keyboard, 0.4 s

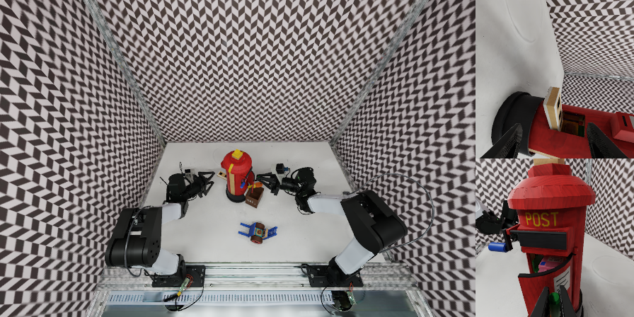R 89 610 384, -96 0 27, 27 -1 96, 11. L -133 678 423, 69 25 68, 18 -97 18, 65. Camera 797, -1 78 63, 100 1 0

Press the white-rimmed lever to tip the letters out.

R> d6 w12 x5
